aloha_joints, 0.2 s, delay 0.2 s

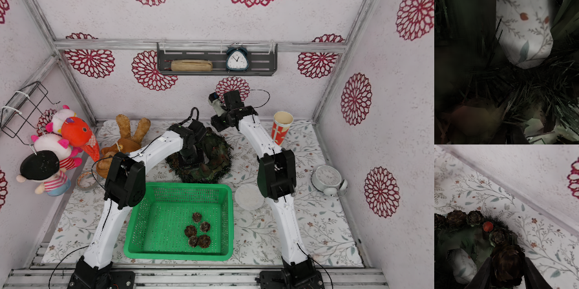R joints 18 140 134 -43 -12 -13, 588 -64 165, 58 41 -70, 60 -80 2, 38. L joints -32 140 123 -64 6 -41, 420 23 50, 8 -16 -98, 15 -97 17, 0. Camera -140 -56 873, 65 -1 -76, 0 -100 1
[-0.556, 2.435, 2.138, -1.109, 0.097, -0.717, 0.00, 0.319, 2.438, 2.336, -0.756, -0.211, -0.221, 0.40]

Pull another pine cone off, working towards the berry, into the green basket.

[-0.558, 2.484, 2.116, -1.083, 0.083, -0.716, 0.00, 0.328, 1.910, 1.493, -0.430, -0.228, -0.227, 0.00]
